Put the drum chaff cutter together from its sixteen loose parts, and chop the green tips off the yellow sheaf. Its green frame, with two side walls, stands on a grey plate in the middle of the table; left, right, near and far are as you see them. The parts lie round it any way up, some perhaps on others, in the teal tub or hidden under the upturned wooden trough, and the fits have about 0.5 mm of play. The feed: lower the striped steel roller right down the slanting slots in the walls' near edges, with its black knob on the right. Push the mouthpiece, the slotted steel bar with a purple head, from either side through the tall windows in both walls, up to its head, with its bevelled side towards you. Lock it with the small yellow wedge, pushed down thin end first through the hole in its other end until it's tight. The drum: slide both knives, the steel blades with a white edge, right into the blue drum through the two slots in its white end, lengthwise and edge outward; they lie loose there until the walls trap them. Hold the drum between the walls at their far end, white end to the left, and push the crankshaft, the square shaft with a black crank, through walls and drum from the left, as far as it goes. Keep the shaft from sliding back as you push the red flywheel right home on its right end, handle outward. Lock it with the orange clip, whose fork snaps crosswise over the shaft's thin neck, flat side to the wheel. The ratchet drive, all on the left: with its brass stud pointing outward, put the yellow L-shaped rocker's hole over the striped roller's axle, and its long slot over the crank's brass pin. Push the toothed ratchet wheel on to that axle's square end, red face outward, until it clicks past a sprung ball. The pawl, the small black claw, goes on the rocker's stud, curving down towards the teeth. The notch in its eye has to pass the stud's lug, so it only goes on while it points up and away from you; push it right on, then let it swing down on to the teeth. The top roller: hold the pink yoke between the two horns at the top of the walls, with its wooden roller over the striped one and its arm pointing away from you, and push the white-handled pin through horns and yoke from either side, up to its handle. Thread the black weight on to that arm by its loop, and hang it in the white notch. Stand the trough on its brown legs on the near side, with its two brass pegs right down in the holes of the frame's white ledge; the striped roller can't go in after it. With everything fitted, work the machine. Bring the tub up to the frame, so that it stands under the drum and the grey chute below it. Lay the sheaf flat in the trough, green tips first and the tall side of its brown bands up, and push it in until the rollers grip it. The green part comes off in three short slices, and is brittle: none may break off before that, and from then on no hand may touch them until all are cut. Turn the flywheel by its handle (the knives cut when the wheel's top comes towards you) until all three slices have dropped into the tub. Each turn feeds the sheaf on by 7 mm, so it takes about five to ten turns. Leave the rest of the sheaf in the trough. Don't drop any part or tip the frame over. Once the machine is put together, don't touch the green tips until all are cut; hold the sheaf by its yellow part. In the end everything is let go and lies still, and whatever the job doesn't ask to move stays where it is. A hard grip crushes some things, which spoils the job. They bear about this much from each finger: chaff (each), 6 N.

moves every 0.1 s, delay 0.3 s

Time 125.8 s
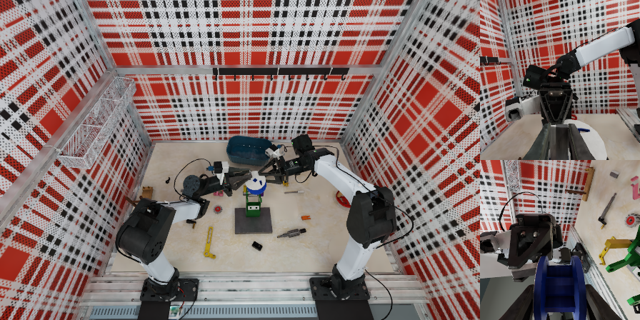C551 R518659359404519482516597515047 L510648356595473517521511403017

L505523500492506498490
L503522501491505500490
L503519501491504502490
R500498499 L504522499487505508490
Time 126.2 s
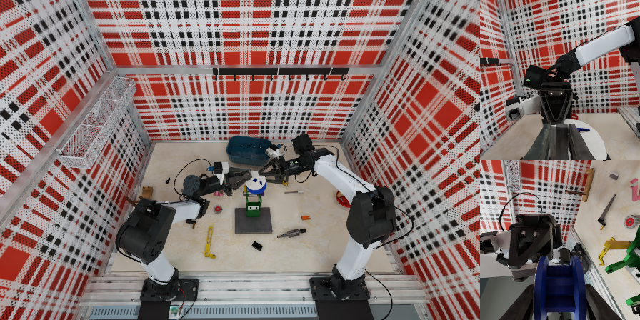C551 R518660360404520483518597516047 L510649356594469516520512403017

R500498499 L504525498484506514490
R500498499 L504525498484506514490
R500498500 L503525498485506512490
R500499501 L502525501489504507490
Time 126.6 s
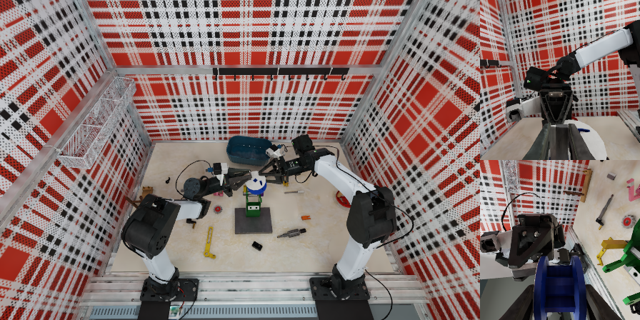C551 R518660360404520483518597515047 L510649356594470516520510402017

L501523503492503504490
L501523503492503504490
L501523503492503504490
L501523503491503505490
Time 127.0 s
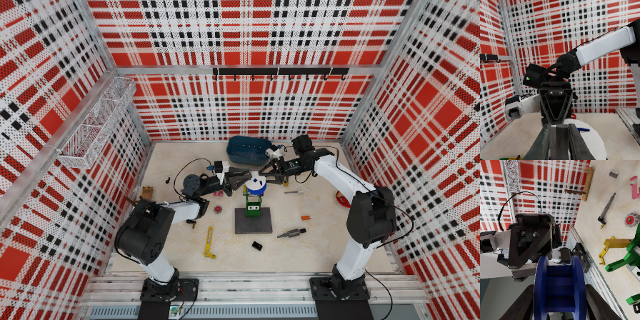C551 R518660359404519482517598515047 L510648356595472517520509402017

L501523504491503505490
L501523504491503506490
L501523504490503506490
L501523504490503506490
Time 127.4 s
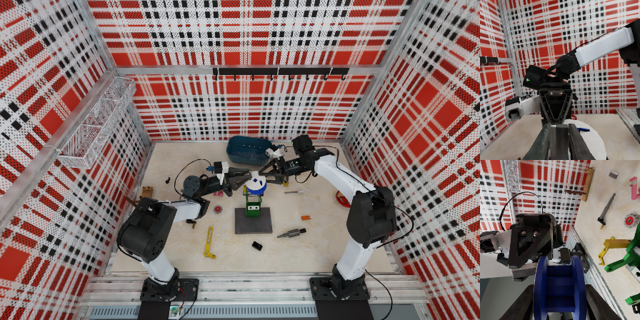C551 R518660359404519482517597515047 L510648356594471516520510402017

L501523504490503506490
L501521503493502505490
L501519501495502504490
L501517501497502502490
L502515500499501501490
L502517501497501502490
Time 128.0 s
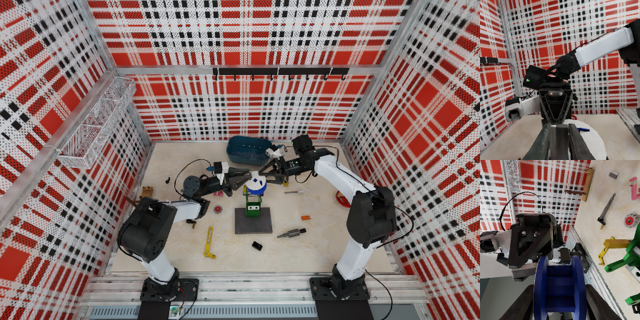C551 R518660359404519482517597515047 L510648356594471516520510403017

L503519502494502504490
L503521502492502505490
L504523502491503506490
L504525502491503506490
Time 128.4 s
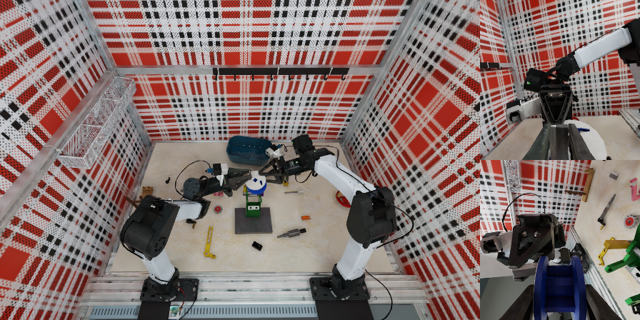C551 R518659360403519482517597516047 L509648355593468515521514403017

L504526502490503506490
L504526502490503506490
L504526502490503506490
L504526502490503506490
L504526502490503506490
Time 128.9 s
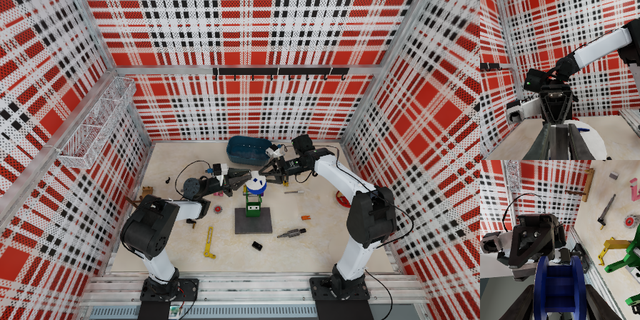C551 R518659360403519482517597516047 L509648355593468515521514403017

L504526502490503506490
L504526502490503506490
L504526502490503506490
L504526502490503506490
L501524508490500507490
L497523513491497508490
L497523513491497507490
L498523512491498507490
L505525501485505506490
L511527491480513506490
L510527492480512506490
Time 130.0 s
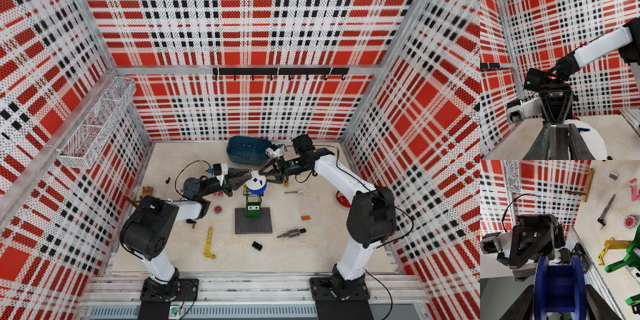C551 R518659360404519482517597516047 L509648355594468516521515403018

L509526493483511506490
L503526502488503511490
L497526511492497515490
L498526511492497515490
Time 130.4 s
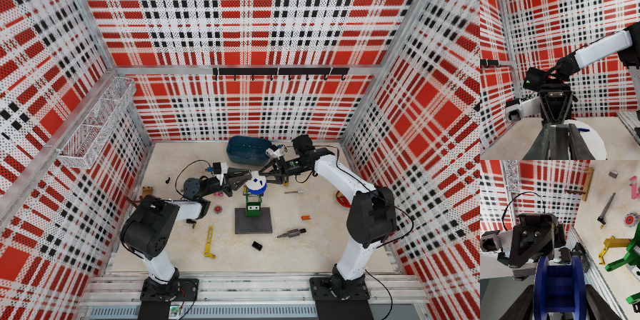C551 R518659359404520482517597514047 L509648356593468516520508402018

L498527510492498512490
R500502500 L503527505492503504490
R500503500 L506526500492506497490
R500503499 L506525500492506497490
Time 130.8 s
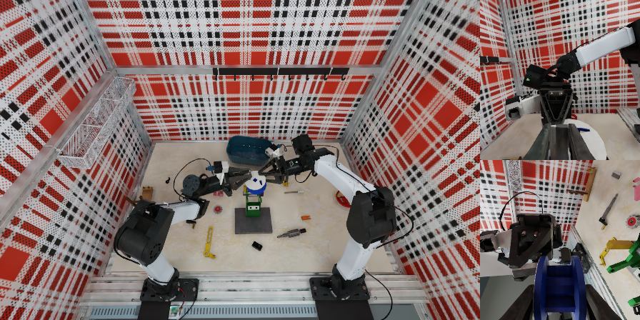C551 R518659359403518482515597517047 L509648355595473517521511403017

R500502499 L504523501491505500490
R500499498 L505524498486506509490
R499498498 L504526496484507514490
R499498498 L504526496484507514490
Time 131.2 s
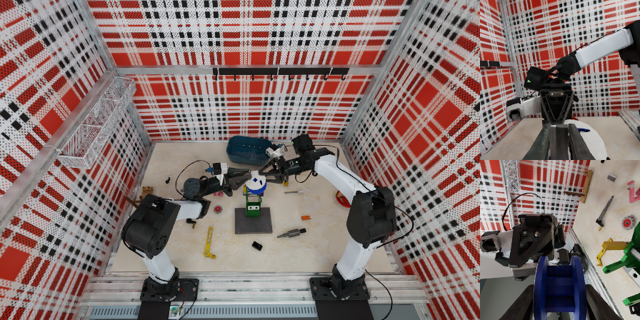C551 R518660360404521483518597515047 L509649356593468516520510403017

L504527496485507513490
L503528500489505508490
L502527503493503505490
L502527503493503505490
